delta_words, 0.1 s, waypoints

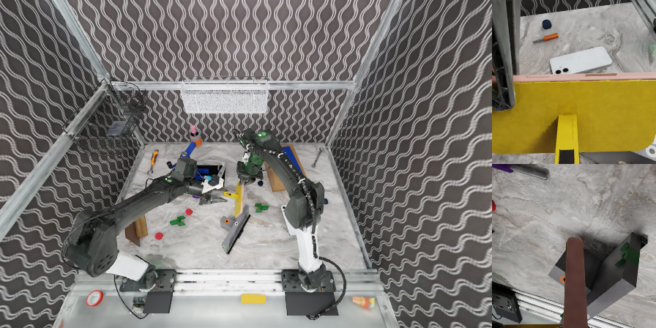R -11 676 424, -37 92 -15, 93 37 -1, 10. L -79 678 374, 91 41 -3, -7 8 -99, 42. Camera 883, 0 79 62, 100 -1 0

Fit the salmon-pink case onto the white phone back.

R right 0 tipright 1 close 10 L right 5 down 8 away 8 ccw 2 tipleft 2 close 1
